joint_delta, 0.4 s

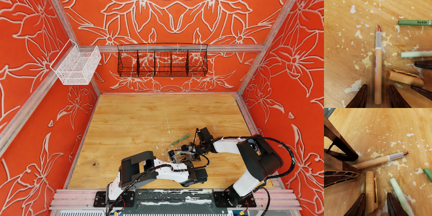R joints 26 96 38 -10 -47 -63, 214 -62 18, -10 77 -63, 99 14 2, 32. L joints -80 117 72 -50 -40 -109, 166 -13 16, 62 17 -76, 41 -90 14, 33. Camera -131 54 877, 64 1 -77, 0 -100 -1

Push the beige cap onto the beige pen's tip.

R503515480516508501496 L500501501499500500496
